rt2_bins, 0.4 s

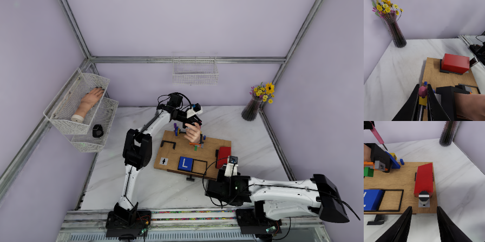R 178 -160 140, 79 -17 -59, -22 -98 0, 44. L 437 -46 190, -3 -90 -44, -100 3 0, 15. Camera -119 71 883, 63 -2 -77, -2 -100 1

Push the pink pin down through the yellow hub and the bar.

0 128 128 128 128 128 128 138 128 128 128 128 128 128 255
